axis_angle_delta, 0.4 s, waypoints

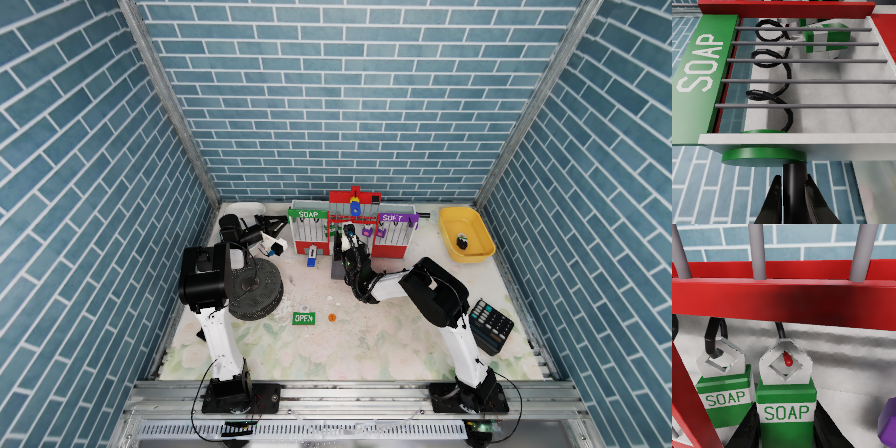R 474 25 130, 98 18 -6, 18 -98 0, 35. L 502 229 163, 55 -83 -2, -4 0 -100, 16. Camera -126 60 893, 64 -1 -77, 0 -100 1

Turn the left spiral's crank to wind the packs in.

right position: 0.0 0.0 0.3; rotation: 0.65 -0.76 -0.04 0.6; gripper: 0.0
left position: -1.5 0.0 1.0; rotation: -0.01 -0.21 -0.98 8.5; gripper: 1.1
